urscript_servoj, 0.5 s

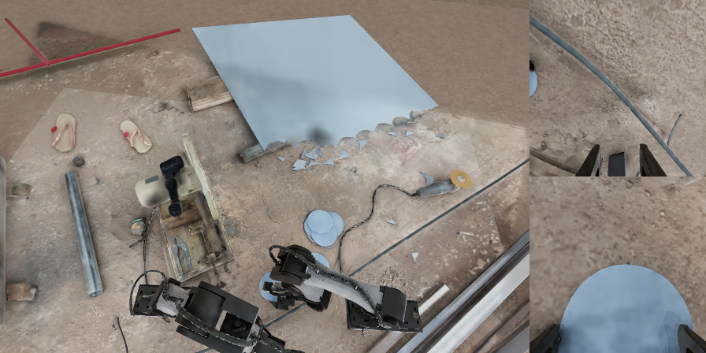R joints 70 180 49 82 -3 -16, 103 -3 21, 18 63 -76, 98 -11 14, 93. L joints -109 125 39 -5 0 0, -80 79 163, 0 1 -100, -95 32 0, 32. Camera -111 44 1224, 52 1 -85, 5 -100 2
servoj([1.2205, 3.1461, 0.8478, 1.4373, -0.0452, -0.2732]) # right
rq_move(0) # right
servoj([-1.9019, 2.1743, 0.6769, -0.0836, 0.0021, -0.0041]) # left
rq_move(168) # left

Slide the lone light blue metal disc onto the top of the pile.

servoj([1.0531, 3.1079, 0.8885, 1.3031, -0.1311, -0.4274]) # right
